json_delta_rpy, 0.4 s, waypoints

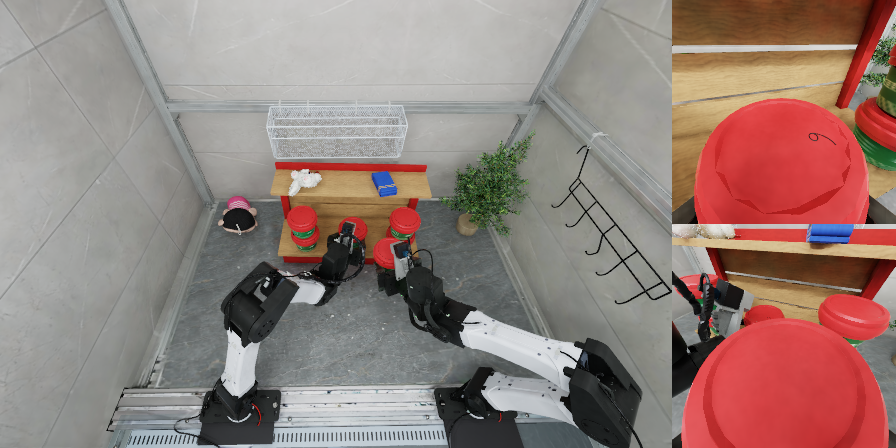R 315 -94 198, 91 29 -31, 32 -95 4, 76. L 451 2 135, 92 -35 -18, -36 -93 -1, 76. Camera -118 64 879, 64 -1 -77, -1 -100 0

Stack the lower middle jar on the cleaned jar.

{"right": {"position": {"x": 1.5, "y": 1.2, "z": 17.3}, "rotation": {"roll": 3.0, "pitch": -2.6, "yaw": -0.1}, "grip": 0.36}, "left": {"position": {"x": -3.7, "y": -1.4, "z": -24.3}, "rotation": {"roll": 0.3, "pitch": 0.7, "yaw": -1.5}, "grip": 0.38}}
